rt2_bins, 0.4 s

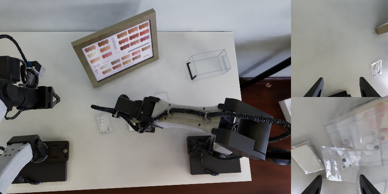R 113 -62 17, 12 -3 -99, 99 -12 12, 60. L 170 265 84, 12 -31 -94, -1 -95 31, 58. Camera 2 1 867, 21 -8 -97, -4 -100 7

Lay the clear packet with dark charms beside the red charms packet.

0 128 128 129 129 128 128 156 128 128 128 128 128 128 97
